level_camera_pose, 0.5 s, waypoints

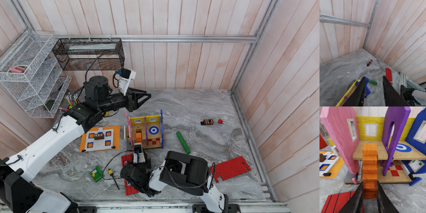R -99 823 390, -10 27 96, 99 0 10, 25. L -56 501 472, 87 20 46, 50 -35 -79, 37. Camera 877, 0 77 64, 100 0 0
R475706347490527596599500510025 L486625368587520546550465421037

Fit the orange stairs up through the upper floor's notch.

R474705355490527596599499510014 L486625368587519546550464421037
